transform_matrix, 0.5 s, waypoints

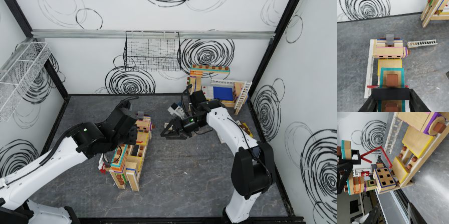R 296 -55 232, -14 85 -51, 26 -47 -85, 36. L 291 88 283, 70 -13 -70, -17 -99 2, 42. Camera -131 -49 897, 64 -2 -77, -1 -100 1
right matrix: 0.957 0.257 -0.137 0.296 0.247 -0.466 0.850 -0.055 0.154 -0.847 -0.509 0.232; gripper: 0.036
left matrix: 0.695 -0.168 0.699 0.291 -0.106 -0.986 -0.132 0.088 0.711 0.018 -0.703 0.283; gripper: 0.042

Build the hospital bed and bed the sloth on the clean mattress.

left matrix: 0.695 -0.163 0.701 0.290 -0.108 -0.987 -0.123 0.091 0.711 0.010 -0.703 0.282; gripper: 0.072
